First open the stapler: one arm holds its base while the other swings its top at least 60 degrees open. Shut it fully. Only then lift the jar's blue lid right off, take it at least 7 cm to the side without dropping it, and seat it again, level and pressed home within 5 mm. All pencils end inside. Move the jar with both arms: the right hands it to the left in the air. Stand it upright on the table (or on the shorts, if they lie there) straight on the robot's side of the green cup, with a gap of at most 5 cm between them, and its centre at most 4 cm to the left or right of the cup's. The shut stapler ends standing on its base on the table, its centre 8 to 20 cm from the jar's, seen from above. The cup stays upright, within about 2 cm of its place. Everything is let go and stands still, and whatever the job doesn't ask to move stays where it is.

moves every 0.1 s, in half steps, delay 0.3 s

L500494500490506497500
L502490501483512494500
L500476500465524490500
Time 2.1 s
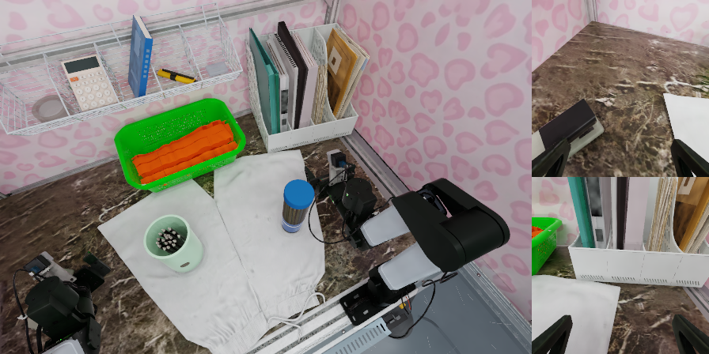C558 R541659362469516594595497531094 L379668290440546565572496569094

L498460504455534487500
L497466496443540484500
L503488484433546479500
L508518469425548475494
L507536461423550472494
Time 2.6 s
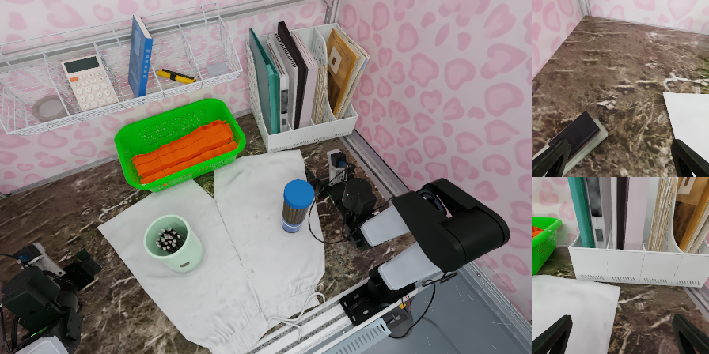C558 R541659362469516594595497531094 L375660293448558563579503562094

L507550457422550469495
L506546454422550469500
L506536454425550471500
L506528454428550470500
L504524451428550470495
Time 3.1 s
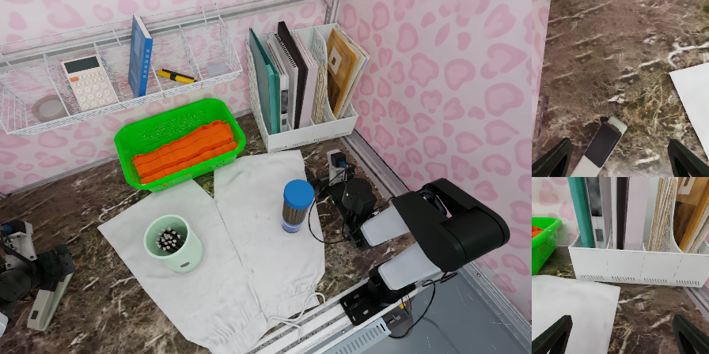C558 R541659362469516594595497531094 L369660291470585543592514536087

L502524445425548471495
L504522442431542473500
L510518438436538476500
L515512441449530478500
L514506447458522482500
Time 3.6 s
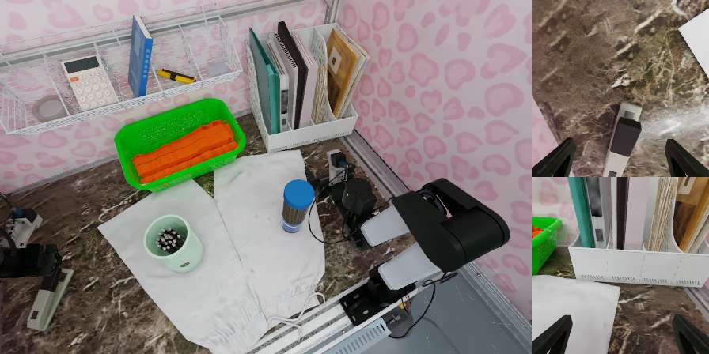C558 R541659362469516594595497531094 L363663291489598514599510505083

L517504455469514485500
L516502463478508490500
L515502469485506490500
L511502477488504492500
L510502480490504493500
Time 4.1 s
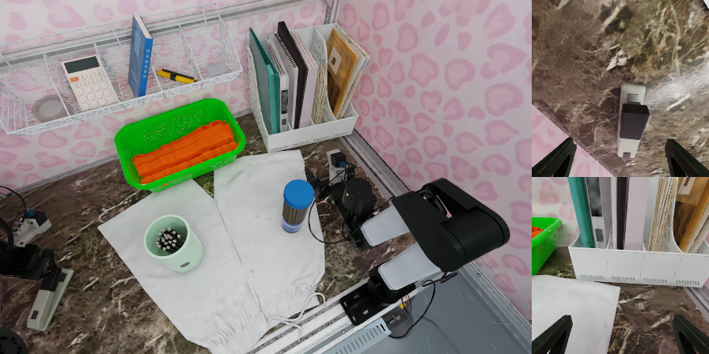C558 R541659362469516594595497531094 L363664286496600496600503492083

L508502484490502493500
L508502484489502495500
L508502484491502496500
L508504484492502494500
L508504484492502494500
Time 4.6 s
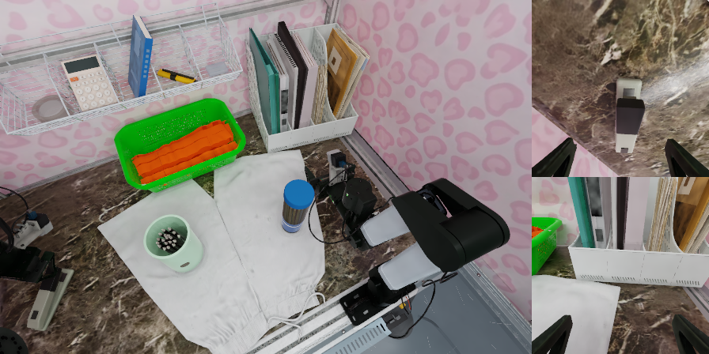C558 R541659362469516594595497531094 L364664285497600494600502490083

L510506485492502494500
L508506484492502494500
L510504485492502494500
L508504484492502494500
L512516488487502494495
L515528492482502496495
L517550497473502496492
L518566504466502497494
L521570503460502496492
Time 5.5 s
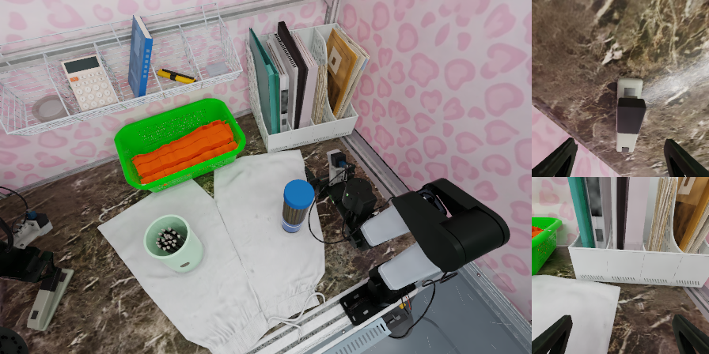C558 R541659362469516594595497531094 L364665285497600493599502490079

L520562494458500495494
L518544482461498497500
L513530477468498498494
L510520478472498498495
L510518485476498499500
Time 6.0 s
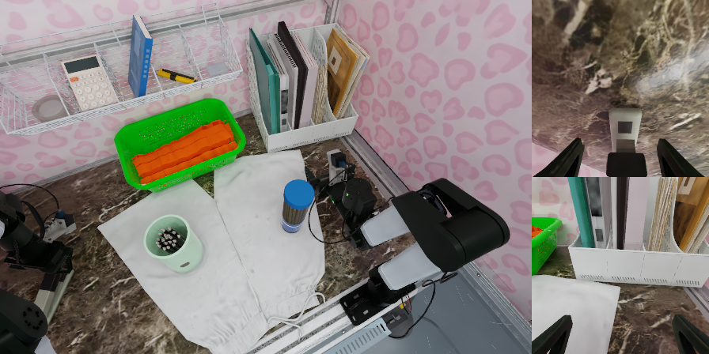C558 R541659362469516594595497531094 L365679290497597477599500486068

L511518486479498499500
L515518483479498499500
L513516482479500497500
L512516484479500497500
L510512483482498496500
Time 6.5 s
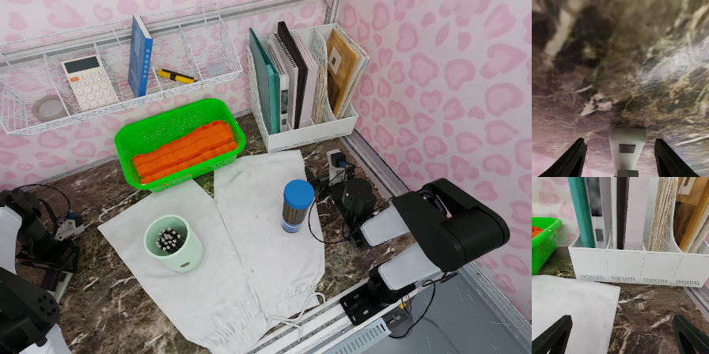C558 R541659362469516594595497531094 L365683291495595469599501487064

L513506482484498497500
L512506484488498497500
L511506486488498497500
L512506484488498497500
L511506486488498497500
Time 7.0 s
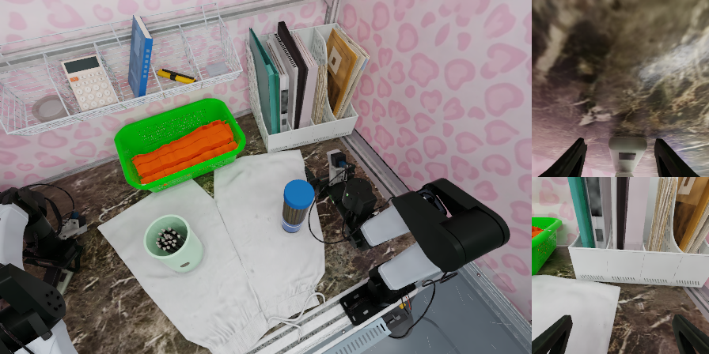C558 R541659362469516594595497531094 L365684291495594467599501487064

L512506484488498497500
L512506484488498497500
L512506484488500497500
L512506484488500497500
L512506484488500497500
L512506484488500497500
L512506484488498497500
L510506483489498495500
L510506485491498496500
L507506486493500497500
L506506487493500497500
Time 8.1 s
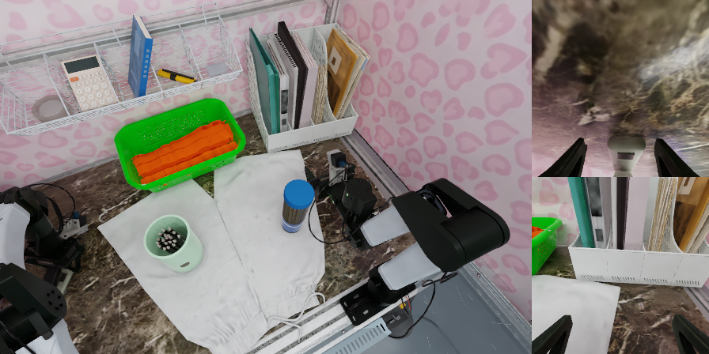C558 R541659362469516594595497531094 L366684291494594465599501487064

L506506487493500497500
L507506486493500497500
L506506487493500497500
L507506486493500497500
L506506487493500497500
L507506486493500497500
L506506487493500497500
L506506487493500497500
L507506486493500497500
L506506487493500497500
L507506486493500497500
L506506487493500497500
L507506486493500497500
L506506487493500497500
L506506487493500497500
L508508484491500496500
L510512480487500494500
L510512480487500494500
L510512480489500495500
L506508487493500497500
L506506492495500497500
L506506492
L506506492
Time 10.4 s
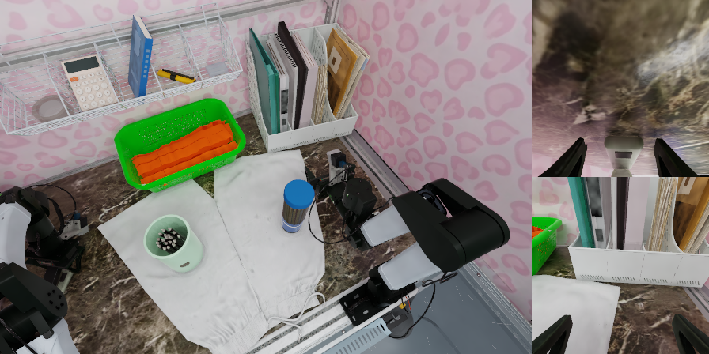C558 R541659362469516594595497531094 L366684291494593464599501487063

L506506492
L506506492
L506506492
L506506492
L504506491
L504506491
L506506492
L506506492
L504506491
L504506491
L506506492
L505506485
L505508480
L505508480495498496460
L502508486497498496460
L496506494500500500460
L495506497502500501466
L495506497502500501466
L495506497502500501466
R501478498 L503490488
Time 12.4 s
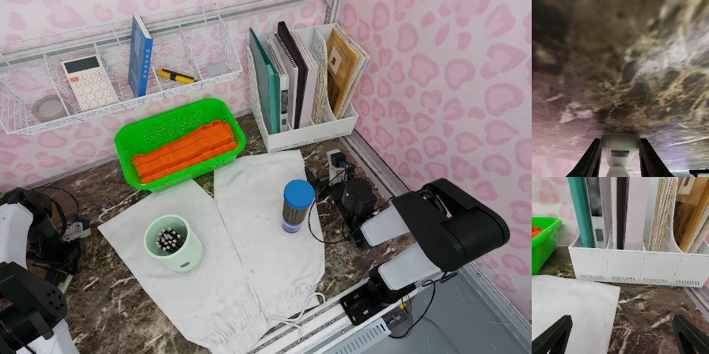C558 R541659362469516594595497531094 L368684289496592462599499487036

R502454496 L510474478
R503410495 L534450461
R503386495 L553426445
R500402491488494492500 L564426446502496501490
R498440486476490486500 L559428460507494503490
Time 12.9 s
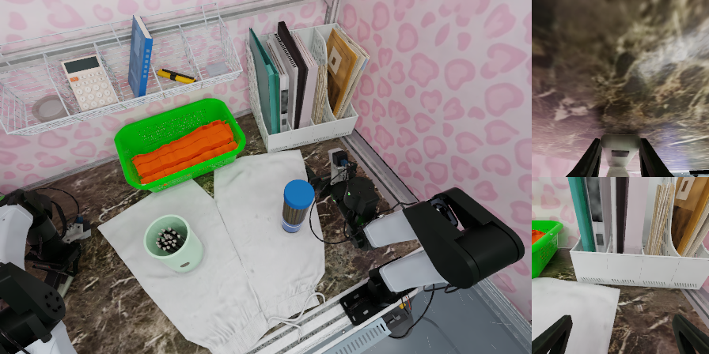C558 R541650362469512594595497531094 L369684286496592461599499486036

R494476484465484481500 L558442472511492505490
R493512488467486482500 L540460481509494504490
R482504473470486483500 L528468489507484503490
R472490462476484484500 L517470493506474505490
R466456450482482487500 L519470489505466504490
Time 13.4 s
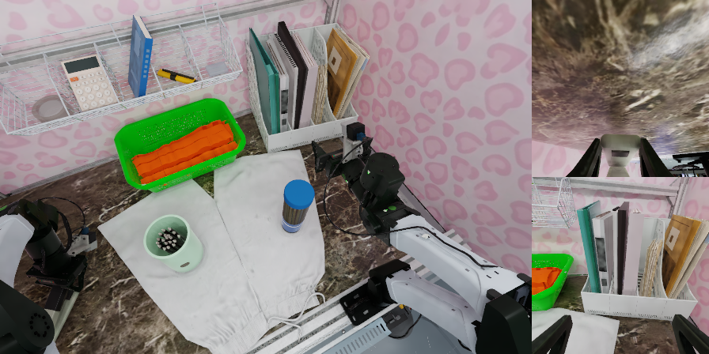C558 R542626361466511593594496535094 L381677277498591459599497488036

R457448442488482488495 L524468483504462502490
R451468432486482487495 L527466482504460502490
R448492428483484485500 L530464479502460501490
R473506454485494486500 L522462482502470501490
R479506457488498488500 L523460480503470499490
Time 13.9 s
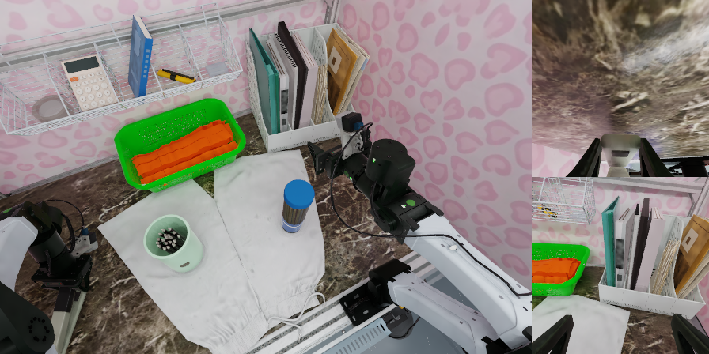C558 R533618352455521587588494547089 L384679277503592461600499505036

R473504449490498489500 L525460476503468499490
R458498435492494489500 L526460473503462499490
R474488457494498495500 L519458478503470499490
R482490463495502496500 L518460480503470499490
R478494458494504495500 L523462480503468499490
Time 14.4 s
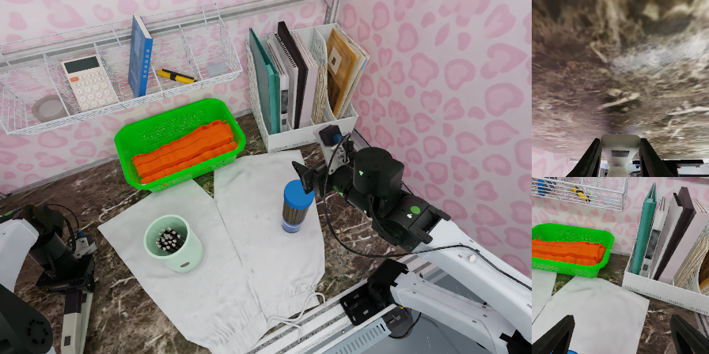C558 R522620339447532579581490558089 L388679275509592462597500523036

R460496441492496494500 L527462475501462498490
R474494461494500495500 L521462479503470499490
R481496466494504495495 L520464481503468499490
R475500459494504495495 L522464482503466499490
R459498443494496495500 L525466481503462499490
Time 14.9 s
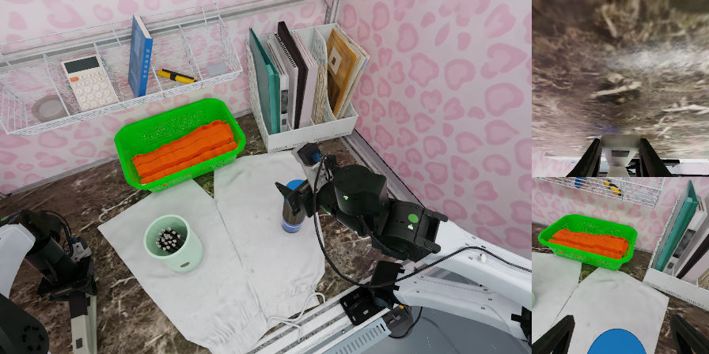C558 R513620327442537572575489566089 L390678273515592463592501539036

R475496464 L521464484503470499490
R478496467495504497500 L521464484503468499490
R472496462495502497500 L523466484504466500490
R453496444494496495500 L527466482503462499490
R471496464 L520466485504470497490
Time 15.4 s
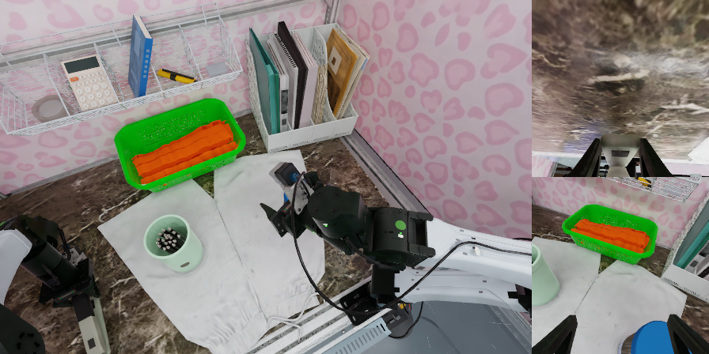C558 R506622318441543568571488569085 L393678271520592466584502554036

R474498466495502497500 L519466487505468498490
R470500461495500497500 L523468484505466498490
R453502444494496495500 L527468482504462497490
R467500462 L522466486504470497490
R471500464495500497495 L522468491505468498490
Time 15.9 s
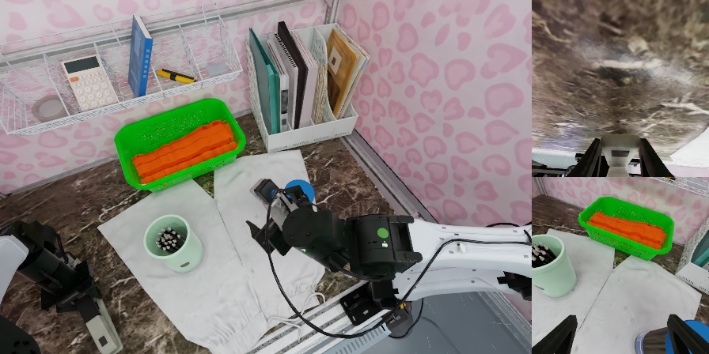C558 R496624307438548562565488575085 L395678269525592470573502568036

R468500460495498497495 L524470487505466498490
R452500444495494497500 L527468484504460497490
R465500461 L521468488504468497490
R466504464495498496500 L522468491504468497490
R461504461495496496500 L525472490506466496490
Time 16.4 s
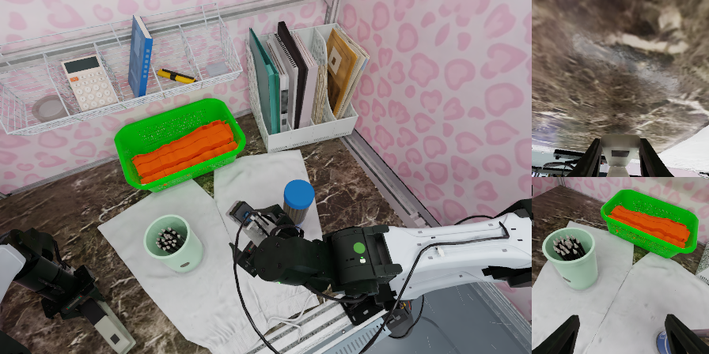C558 R486626296436554554558489580080 L398678267529592474560503580036

R446506445494492495500 L529472485504460495490
R462508459495494496500 L523470489506468496490
R463512462494494495500 L521470493506468496490
R456514457494492495500 L523474493506466496490
R440518445491488496500 L528474489504462495490
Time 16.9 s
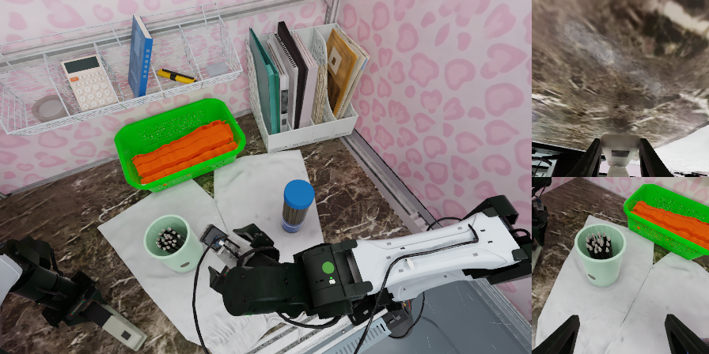C558 R477629287435558549553488584080 L401677265533592480545504589036

R455516454493490497500 L524474492504468495490
R454520458491490496495 L528488491506476496490
R446516456490490497495 L535504488506484496490
R430520447488488497500 L543516481507486495490
R450518456492490498500 L532506489509490495490
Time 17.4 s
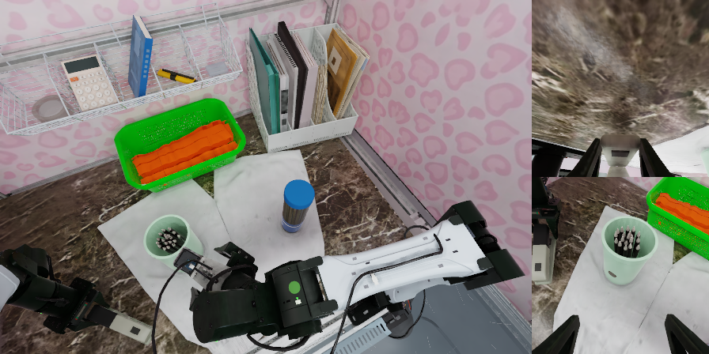C558 R469635280436563543547488587078 L403678263535593485530504595036

R449522458492490498500 L519496502510492498490
R445522458489488499500 L507492512512494499490
R427526449489486499500 L508492511510494498490
R444522460492488498500 L513490504507496495490
R447524459492486498500 L511492505506496496490
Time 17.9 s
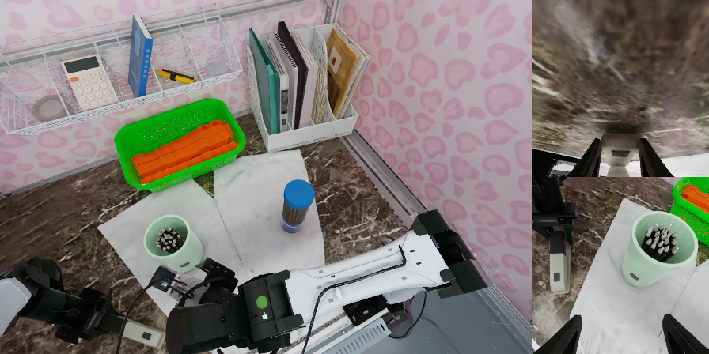C558 R459640273436568536541491591076 L407683260535593486526504597036

R443524457493484497500 L509498504506496496490
R429530450491482496500 L509502504506496496490
R444524460493486497500 L509502504506496496490
R448530461494486495495 L509502504506496496490
R444530460494486495495 L509502504506496496490
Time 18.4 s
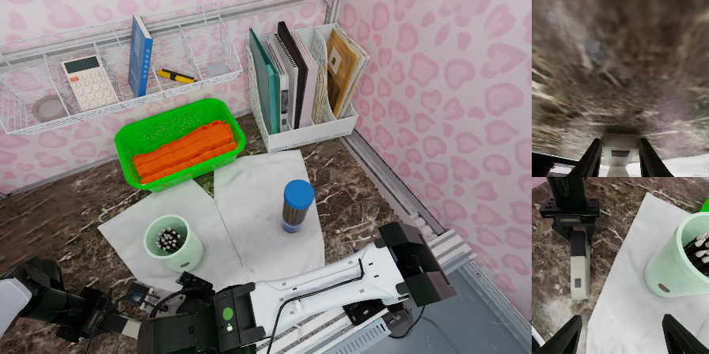C558 R447647266436572528534495594076 L407683260536592487525504597036

R434534457493484497500 L509502504506496496490
R454536467495486493500 L509502504506496496490
R465536476496490494500 L509502504506496496490
R465526485497494496500 L509502504506496496490
R465522490 L509502504506496496490
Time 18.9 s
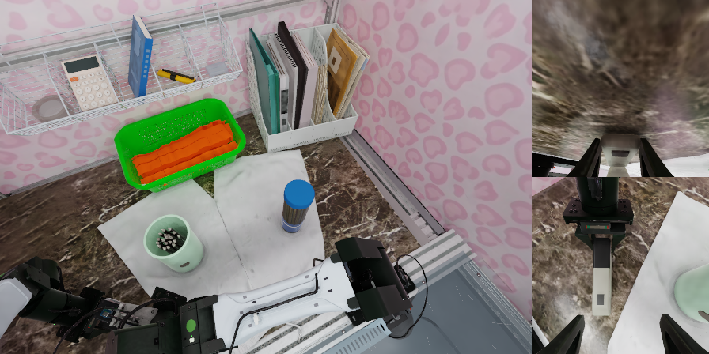C558 R437654259436575519527498596071 L407683260536592487525504597036

R469526494 L509502504506496496490
R475524497 L509502504506498496490
R477520498 L509502504506496496490
R479516499 L509502504506496496490
R480514499 L509502504506496496490
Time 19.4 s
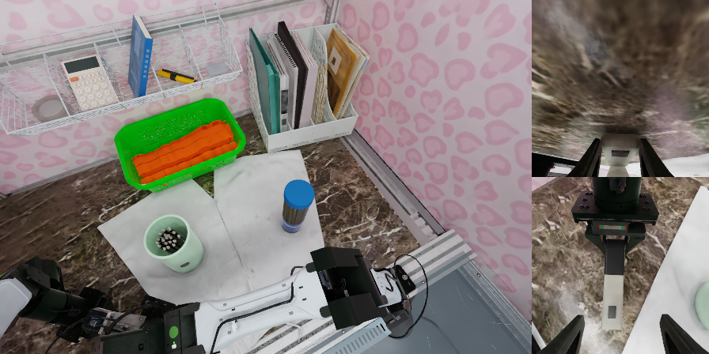C558 R431659257437576517525499597071 L407683260536592487525504597036

R480514499 L509502504506496496490
R479514499500498500500 L509502504506498496490
R483512498 L509502504506496496490
R488508501 L509502504506496496490
R491504500 L509502504506498496490
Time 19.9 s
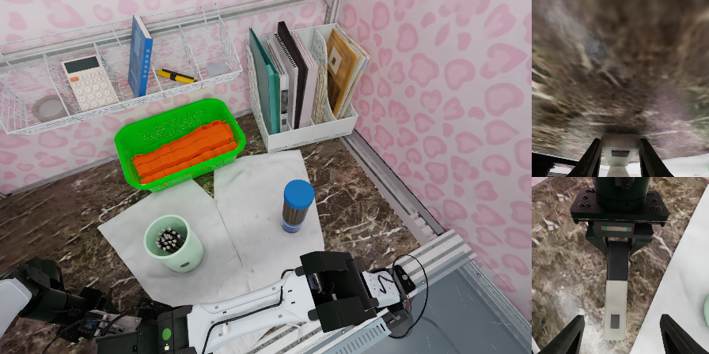C558 R428661256437576516524499597071 L407683260536592487525504597036

R491502500 L509502504506498496490
R491504500 L509502504506496496490
R491504500 L509502504506496496490
R491504500 L509502504506496496490
R493504501 L509502504506498496490
R493502501 L509502504506498496490
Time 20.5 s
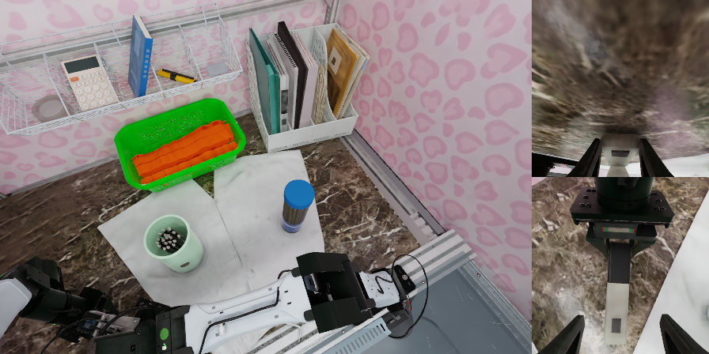C558 R428662256437576516524499597071 L407683260536592487525504597036

R496504500 L509502504506496496490
R495504502 L509502504506498496490
R496504500 L509502504506498496490
R496504500 L509502504506496496490
R496504500 L509502504506498496490
R496504500 L509502504506498496490
R496504500 L509502504506498496490
R496504500 L509502504506498496490
R485514499 L505500503503498499514
R476526499501500498500 L500500500500500500507
R466542501501502494488 L498500499495500496505
R467550504500502491488 L496500500495500491500
